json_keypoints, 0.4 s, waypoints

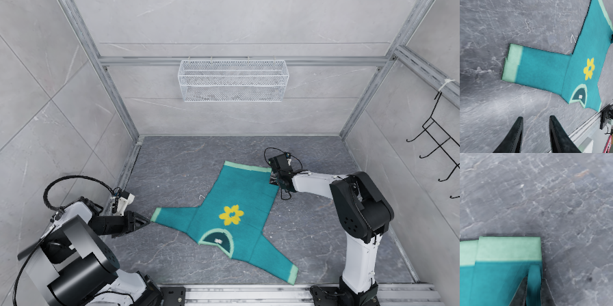R 458 -174 21, 60 -17 -78, -27 -96 0, 11. L 222 372 81, 33 -57 -76, 6 -79 61, 30. Camera -47 64 799, 64 0 -77, 0 -100 0
{"right": {"points": [385.5, -153.5, 114.8, 462.2, -158.9, 21.3, 453.7, -189.2, 21.4]}, "left": {"points": [182.4, 439.8, 171.9, 223.0, 352.1, 96.5, 220.2, 391.5, 65.8]}}

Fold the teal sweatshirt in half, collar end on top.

{"right": {"points": [385.4, -153.7, 114.3, 460.7, -164.3, 20.9, 455.3, -183.6, 20.9]}, "left": {"points": [223.1, 427.1, 202.3, 257.2, 345.9, 117.0, 257.4, 388.9, 90.9]}}
